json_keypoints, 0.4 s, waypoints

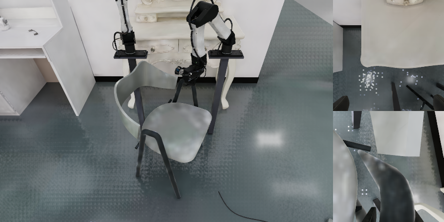R -71 -62 -154, 46 36 -81, 89 -24 39, 36. L 279 348 320, 49 1 -87, 1 -100 0, 94. Camera -1133 -3 597, 72 6 -69, 5 -100 -3
{"right": {"points": [-125.6, -104.5, -56.6, -95.9, -55.0, -165.5, -45.9, -68.2, -143.3]}, "left": {"points": [219.9, 347.3, 425.0, 279.5, 291.0, 320.5, 277.8, 405.0, 320.3]}}

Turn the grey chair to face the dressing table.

{"right": {"points": [-113.9, -68.2, -47.1, -71.4, -18.6, -148.2, -53.4, -20.7, -139.7]}, "left": {"points": [219.8, 347.3, 425.0, 279.4, 291.0, 320.6, 277.8, 404.9, 320.4]}}
